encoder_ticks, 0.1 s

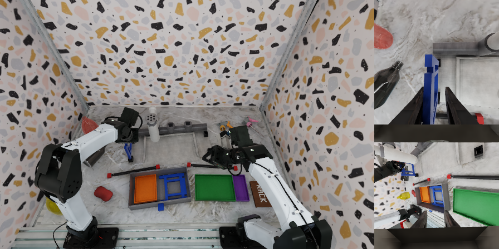R joints 12 66 57 -50 -33 29, 248 -158 201, 31 62 -72, -2 -75 -66, 34. L joints -19 104 77 -38 -19 -21, 420 216 119, 48 17 -86, 13 -98 -12, 34. Camera -128 -58 873, 64 -2 -77, -1 -100 1
2184,2798,2693,1475,1674,2381,34,1836,3233,2922,1612,1836,1813,34

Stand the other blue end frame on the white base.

2186,2801,2695,1471,1671,2381,34,1818,3193,2975,1505,1833,1795,35
